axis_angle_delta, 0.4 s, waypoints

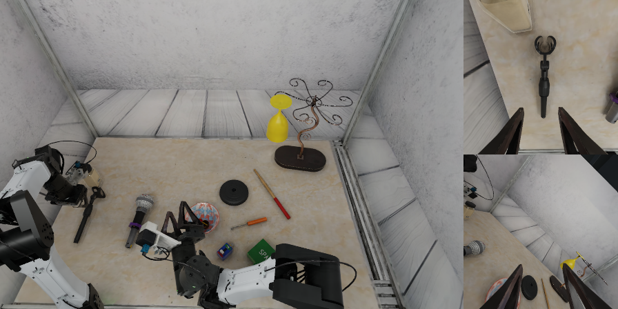R 210 71 282, 95 27 16, 8 -70 71, 60. L 339 466 100, 13 4 -99, -10 -99 -5, 49. Camera -131 -80 895, 66 2 -75, 2 -100 -1

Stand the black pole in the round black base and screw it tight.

right rotation: -0.50 0.33 -0.80 0.1; gripper: 6.0
left position: 0.3 -0.4 -3.7; rotation: -0.89 -0.03 -0.46 1.2; gripper: 5.0
